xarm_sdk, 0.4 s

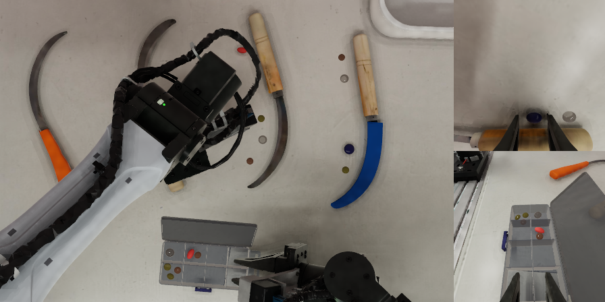R 141 -45 33, 9 88 -47, 100 -9 3, 25. L 328 50 16, -1 1 -100, -93 -36 0, 30. Camera 277 0 676, 7 -3 -100, 0 -100 4
right.set_servo_cartesian([141.4, -45.3, 32.7, 176.7, -62.1, 87.9])
right.set_gripper_position(222)
left.set_servo_cartesian([328.1, 49.8, 15.8, 179.8, 0.7, -68.6])
left.set_gripper_position(268)

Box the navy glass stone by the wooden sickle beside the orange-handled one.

right.set_servo_cartesian([141.5, -45.1, 32.7, 176.5, -62.1, 88.0])
right.set_gripper_position(219)
left.set_servo_cartesian([328.0, 49.9, 15.7, 179.9, 0.7, -68.5])
left.set_gripper_position(82)
